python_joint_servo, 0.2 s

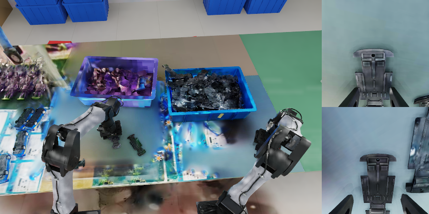R joints -45 115 82 -56 0 -16, 263 -571 21, 0 1 -100, -50 -87 -1, 69. L joints -21 123 91 -58 2 -34, 375 164 13, -1 -1 -100, 21 -98 1, 45. Camera -86 -49 932, 56 -4 -83, -7 -100 -1
right.servo_j([-0.792, 2.012, 1.432, -0.983, 0.002, -0.272])
right.gripper.move(0.069)
left.servo_j([-0.365, 2.144, 1.596, -1.020, 0.029, -0.590])
left.gripper.move(0.045)

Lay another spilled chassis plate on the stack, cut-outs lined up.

right.servo_j([-0.793, 1.997, 1.393, -0.956, 0.013, -0.281])
right.gripper.move(0.068)
left.servo_j([-0.372, 2.144, 1.570, -0.996, 0.011, -0.597])
left.gripper.move(0.038)
